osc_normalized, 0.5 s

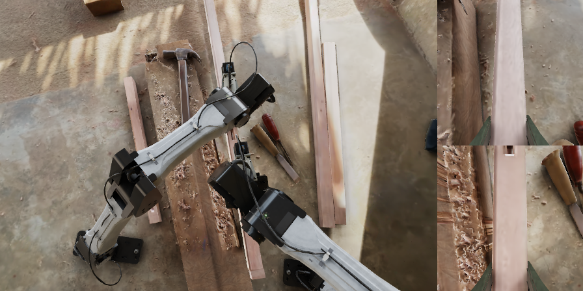R 225 -54 144, 37 11 -92, 26 -97 -1, 32. L 468 11 109, 56 19 -81, 25 -97 -5, 33. Camera 148 -13 771, 26 5 -96, 12 -99 -1

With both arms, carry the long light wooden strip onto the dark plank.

[-0.134, -0.033, 0.170, -0.002, -0.027, 0.006, 1.00, -0.094, 0.007, 0.400, 0.020, -0.154, 0.029, 1.00]
